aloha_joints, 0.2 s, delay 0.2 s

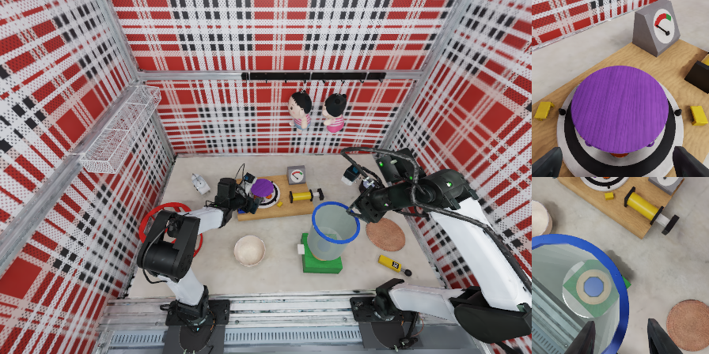R joints 24 67 90 -83 -8 -16, 212 -185 297, 37 33 -87, 67 -74 1, 44. L joints -16 94 44 18 20 13, 407 129 107, 68 -54 -50, -63 -78 -1, 90. Camera -140 91 837, 66 -2 -75, -2 -100 1
[-0.277, 1.632, 0.767, 0.317, 0.343, 0.219, 0.96, 0.412, 1.177, 1.570, -1.452, -0.147, -0.282, 0.47]

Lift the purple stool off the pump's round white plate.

[-0.289, 1.722, 0.780, 0.393, 0.330, 0.211, 0.97, 0.412, 1.177, 1.570, -1.452, -0.147, -0.282, 0.46]
